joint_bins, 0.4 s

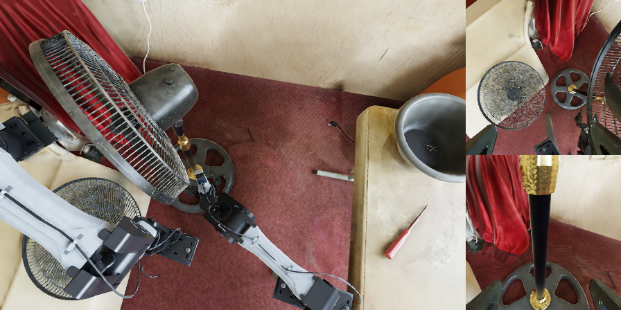R joints 67 183 87 84 25 5, 271 243 -197, 73 66 -18, 67 -74 -1, 91. L joints 73 76 99 -84 6 11, 97 490 311, 24 44 -87, 87 -49 0, 92. Camera 52 23 799, 32 11 -94, 32 -95 0

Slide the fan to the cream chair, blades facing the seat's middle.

128 128 129 128 128 128 255 128 128 128 128 128 128 255
